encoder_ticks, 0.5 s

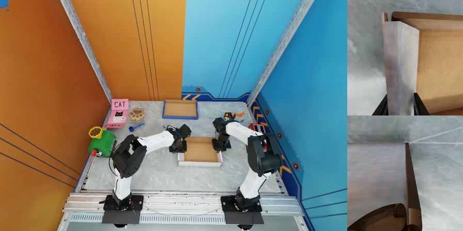R joints 13 105 68 -60 -1 15, 282 -236 38, -12 -1 -99, -2 -100 1, 8. L joints -46 111 77 -42 1 -46, 283 8 45, 16 -18 -97, -2 -98 18, 29. Camera -123 40 882, 64 1 -77, 1 -100 0
2196,3241,2824,1361,2038,2213,8,1523,3310,2928,1568,2055,1522,29

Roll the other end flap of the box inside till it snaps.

2196,3241,2824,1361,2038,2213,0,1489,3396,3012,1478,1978,1504,18
